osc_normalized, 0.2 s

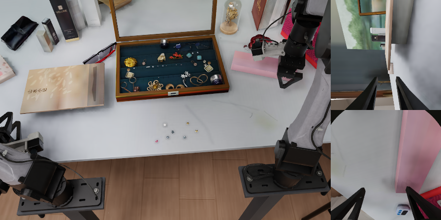R 313 -367 60, -2 1 -100, 93 -36 -2, 92. L 208 432 63, 98 -17 -6, -7 -2 -100, 41. Camera -254 19 719, 57 -2 -82, -7 -100 -3

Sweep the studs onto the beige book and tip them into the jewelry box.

[0.007, 0.012, 0.024, -0.001, 0.012, 0.003, -1.00, 0.024, -0.031, -0.005, 0.001, 0.011, -0.039, 0.13]
